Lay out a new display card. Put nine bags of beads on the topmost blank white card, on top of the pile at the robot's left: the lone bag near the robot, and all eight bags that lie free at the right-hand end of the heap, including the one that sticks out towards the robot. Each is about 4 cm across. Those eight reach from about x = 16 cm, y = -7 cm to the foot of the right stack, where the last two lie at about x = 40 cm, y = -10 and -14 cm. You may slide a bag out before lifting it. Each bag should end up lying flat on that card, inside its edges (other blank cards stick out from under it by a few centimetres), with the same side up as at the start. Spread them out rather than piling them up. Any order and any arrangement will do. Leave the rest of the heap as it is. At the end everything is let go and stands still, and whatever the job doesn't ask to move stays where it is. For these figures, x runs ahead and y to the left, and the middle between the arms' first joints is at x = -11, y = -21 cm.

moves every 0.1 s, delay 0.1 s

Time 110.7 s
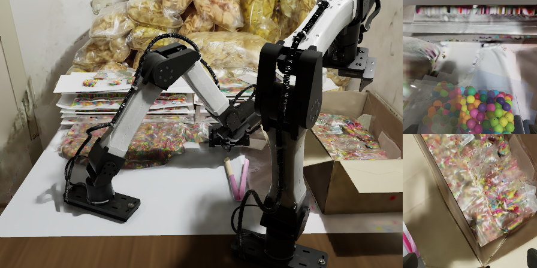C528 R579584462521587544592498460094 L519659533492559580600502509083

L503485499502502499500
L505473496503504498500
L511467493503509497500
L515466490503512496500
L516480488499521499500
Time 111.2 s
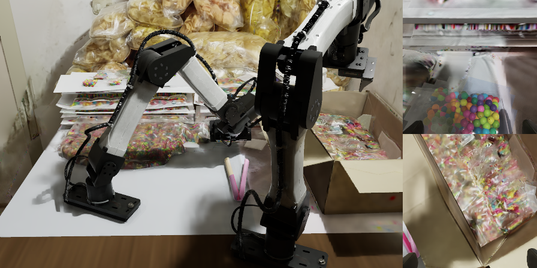C528 R579584462521587544592498460094 L521652533498559581600500503083

L517491489496528500500
L510499490493537503500
L506499491491543504500
L497502494490547506495
L495505494489551507495
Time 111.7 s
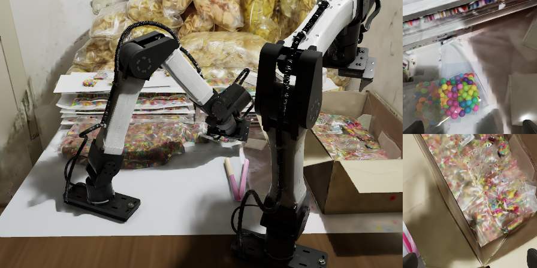C528 R579584462521587544592498460094 L522651527523569569594503465083

L495507491488553507489
L495507487487555508491
L494502486488554508488
L497492490490554506493
L502485499494549504500
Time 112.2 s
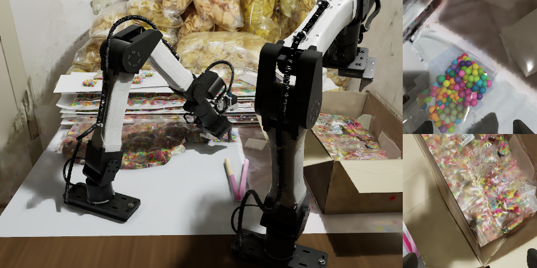C528 R579584462521587544592498460094 L516652528545582535560502420066

L503490504495544504500
L503503503495535505500
L502511502495527505500
L502518498495519505500
L503520497495513503500
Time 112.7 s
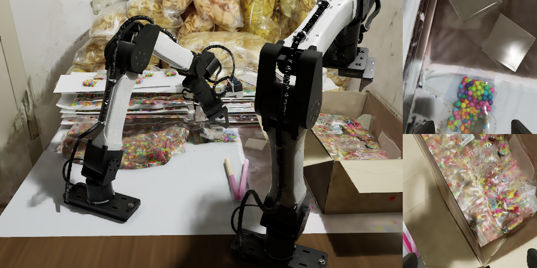C528 R579584462521587544592498460094 L518644535553584514520504402064

L503522496495508502500
L503521496495505502500
L503517498496503501500
L504513499496502500500
L503511499497501499500
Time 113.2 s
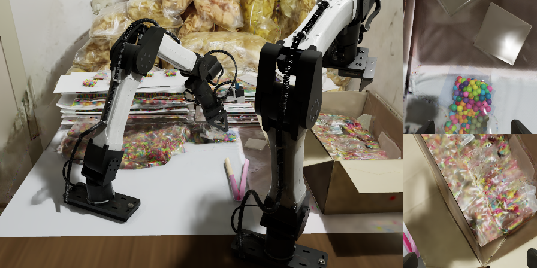C528 R579584462521587544592498460094 L518647535551586508512503401064

L503511499497501499500
L503511499496501499500
L503511499496501499500
L503510500497500499500
L502506500
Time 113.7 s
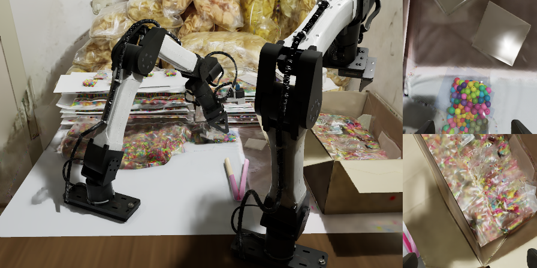C528 R579584462521587544592498460094 L519648534551586507511501401064

hold
L501499502
L501499502
L501499502
L500499502
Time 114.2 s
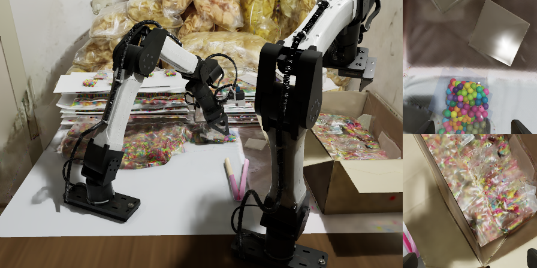C528 R579584462521587544592498460094 L519650534551586505510499401064

L500499502
hold
hold
hold
hold
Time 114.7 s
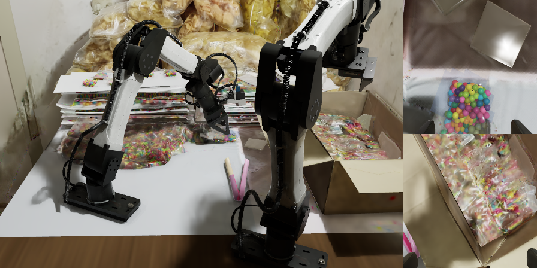C528 R579584462521587544592498460094 L519650534552585505510500401064

hold
L503503504501499500500
L507506509503498499500
L509517508502499499500
L510527506501499500500
L509527501499500502500
L507523498
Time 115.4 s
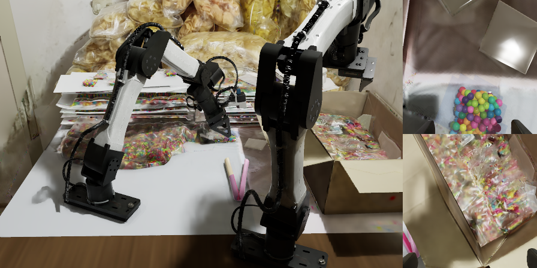C528 R579584462521587544592498460094 L521654537553585507512500401064

L505514498
L505508498
L504506497
L503507496
L502507495
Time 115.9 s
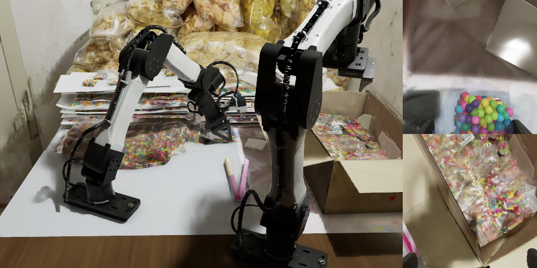C528 R579584462521587544592498460094 L522658538553584507513500401064

L502508494499502503500
L502508494499501503500
L502507494499501503500
L501505495
L500503497
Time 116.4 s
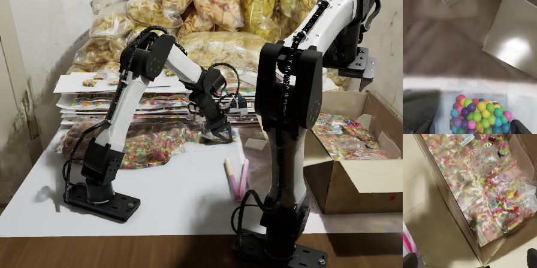C528 R579584462521587544592498460094 L523659537553585506512500401064

L498502500
L497502500
L497501500
L498501500
L498501500
L498501500
hold
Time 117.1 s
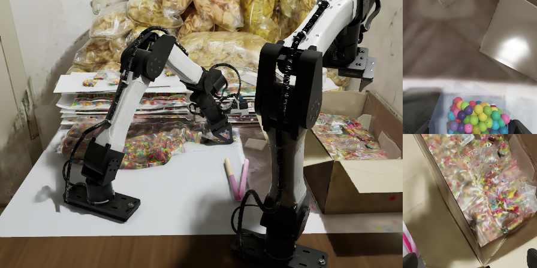C528 R579584462521587544592498460094 L523659536552585506512500401064

L499500500500500500494
L499500500500500500494
L500500500500501500488
L500500499500501500488
L502486500500498498488
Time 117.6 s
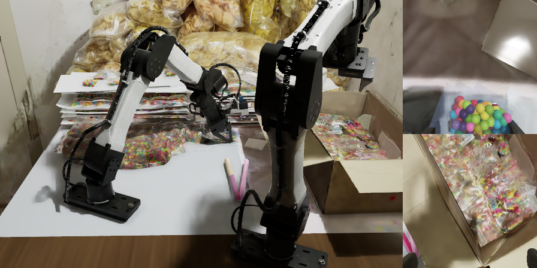C528 R579584462521587544592498460094 L522659537551586507513501401052

L504472501501495495488
L506461503502492494488
L507451505504491493488
L495442500504488493488
L483437495504485494494
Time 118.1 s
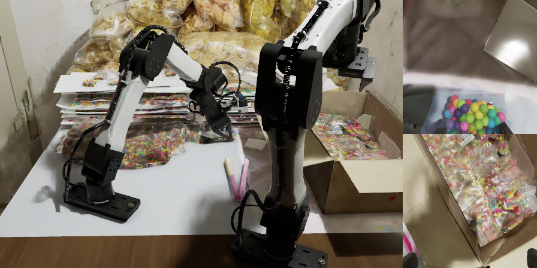C528 R579584462521587544592498460094 L522656537551586508519498402040

L460436485503481495494
L441439480502477497494
L428443480501474497504
L422444485501471498500
L422446491502471498500
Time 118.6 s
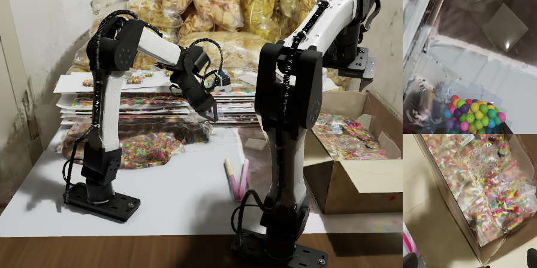C528 R579584462521587544592498460094 L505635529550584522542499409040

L423450493502472498500
L423461502500473499500
L422471508498473501500
L422474518498473501500
L423468526501473501500
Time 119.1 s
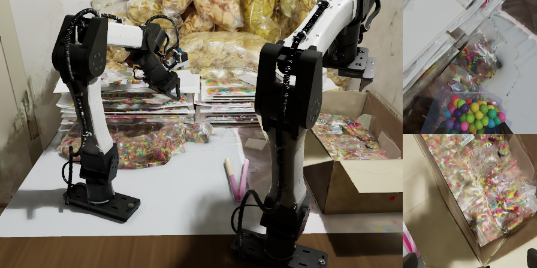C528 R579584462521587544592498460094 L474620531538584537572498431040

L424461536505473500500
L424465541505473500500
L424477542502473501500
L424486542500473501500
L423489542500473501500
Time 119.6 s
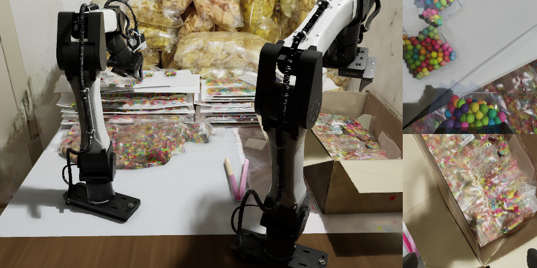C528 R579584462521587544592498460094 L442610547521584549593499462040

L422489542501473501500
L421491542502473501500
L421493541503473502500
L427496538504476502500
L432496536506478502500
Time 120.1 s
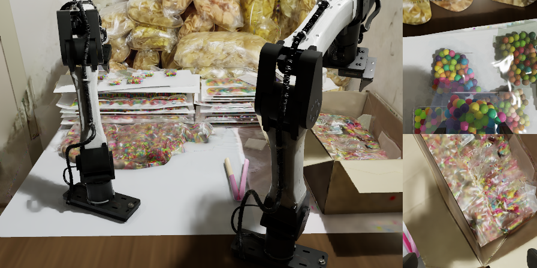C528 R579584462521587544592498460094 L411610565502586551600499496040

L450501524504485502500
L465505515503490502500
L482506509502495501500
L489504508502497501500
L491501508503498502500
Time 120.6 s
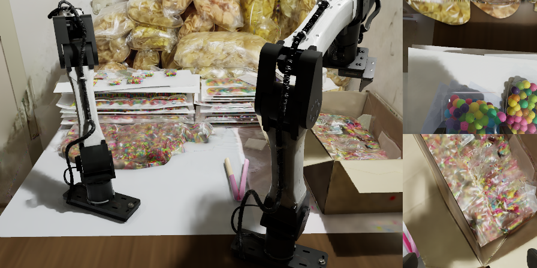C528 R579584462521587544592498460094 L397616571495587549599499511040

L492499508503498502500
L492497508503498502500
L492496508504499502500
L493494507504499502500
L493493506504499502500
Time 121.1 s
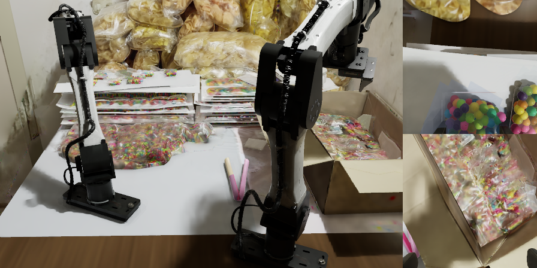C528 R579584462521587544592498460094 L396619572495588548599499511040

L493493506504499502500
L493493506504499502500
L493493506504499502500
L494493506504499502500
L494494505504499502500
L496495504503499501500
L498496502
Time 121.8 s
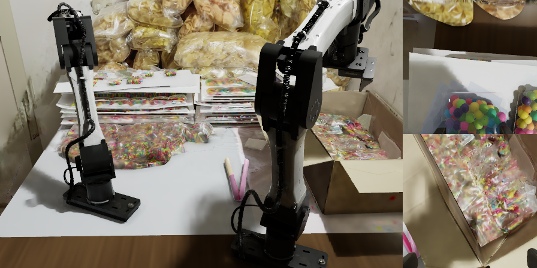C528 R579584462521587544592498460094 L395618573494587550599500512040

L500498501
hold
hold
hold
hold
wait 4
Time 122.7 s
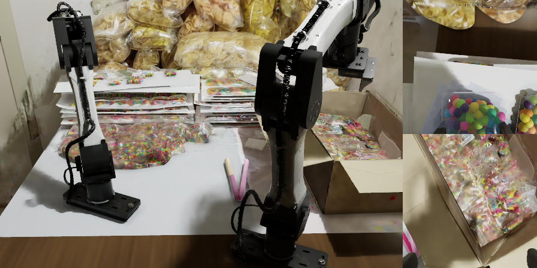C528 R579584462521587544592498460094 L394617574494586551599500513040

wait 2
L498499501
L496499503
L494499505
L493502505
L495509501497500499500
L497513497495501499500
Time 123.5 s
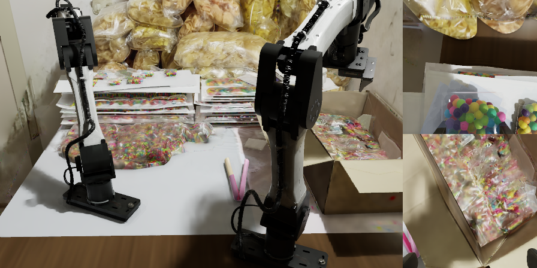C528 R579584462521587544592498460094 L393614576492584554599501513040

L499513495495501499500
L500511495495501499500
L500510496496501499500
L500510496496501499500
L500509496496501499500
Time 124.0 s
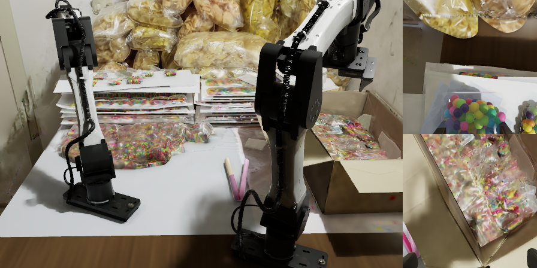C528 R579584462521587544592498460094 L392615576492584553599501514040

L500506497
L500503498
hold
hold
hold
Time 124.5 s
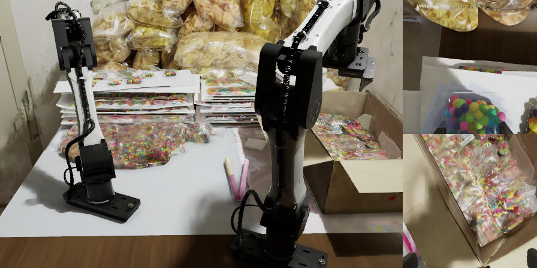C528 R579584462521587544592498460094 L392618575493586550599500513040

hold
L500500500501500500521
L500501500501500500521
L500500500501500500514
hold
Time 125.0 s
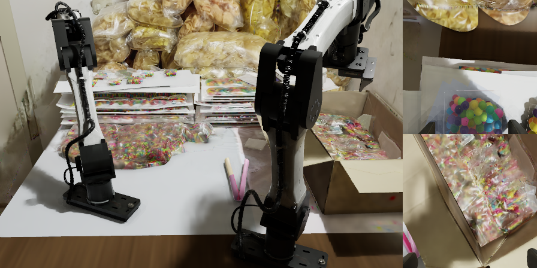C528 R579584462521587544592498460094 L392618575493586550599500513060

L502496495498500499500
L505492489496500498500
L504471489500501500500
L503453490504501502500
L502451485507501502500
L503454478507500502500
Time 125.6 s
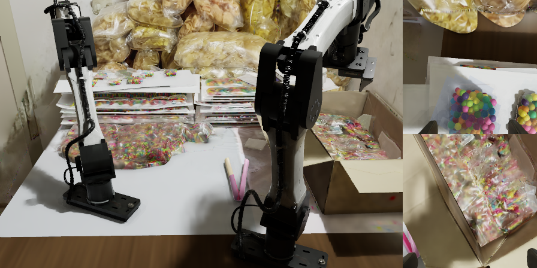C528 R579584462521587544592498460094 L392611574493586551599501512060

L505473469503500501500
L508489465500500499500
L508504472497500498500
L505510484497500498500
L504504493
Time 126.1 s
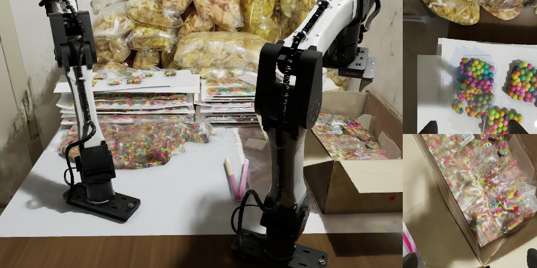C528 R579584462521587544592498460094 L393606564492586550599502514060

L503499496
L503495498
L503494498
L502493498
L503493498
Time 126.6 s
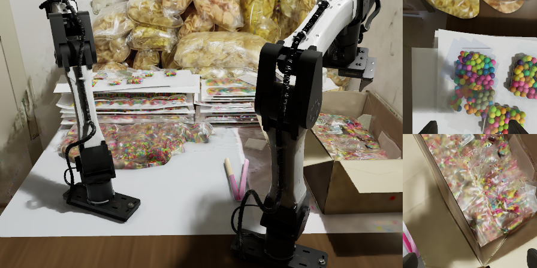C528 R579584462521587544592498460094 L393608563492587548599501514060

L502492499503501500500
L502491499503501500500
L501492500
L502496500
L502500501
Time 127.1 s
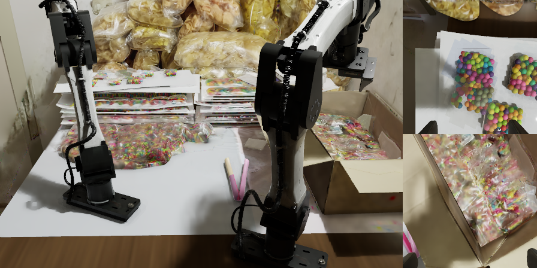C528 R579584462521587544592498460094 L393606563492586550599502513060

L502502501
L501502501
L501502500
L500502500
L500502500
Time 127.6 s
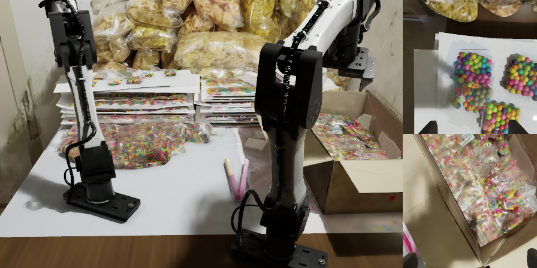C528 R579584462521587544592498460094 L394606563493586551599501513060

L500502500
L500502500
L500502500
L500502500
L500505505498500499500
L499508511
L496508529501500500500
L493510545503501501500
L494521543
L497530535
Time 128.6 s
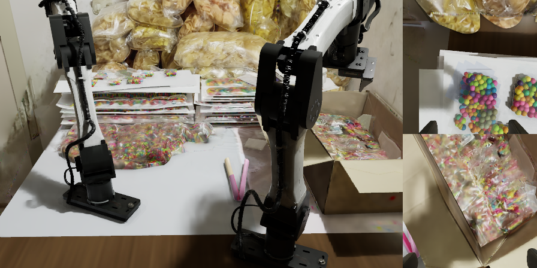C528 R579584462521587544592498460094 L391606571492584554599502513060

L503534522498501499500
L505533518498501499500
L506529512
L506527508497500499500
L505522507496500499500
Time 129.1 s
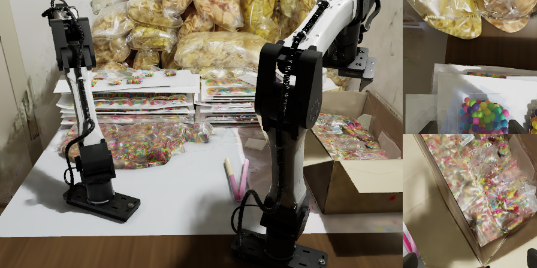C528 R579584462521587544592498460094 L390615576493585553599501512060

L505516508
L504515508
L504512507
L504510507
L504510507
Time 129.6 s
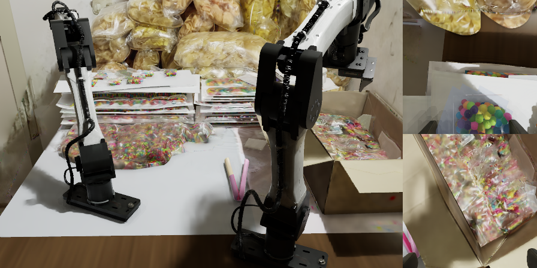C528 R579584462521587544592498460094 L390617576493585551599501512060

L503508506
L501504504
L498499502
L498501501
hold
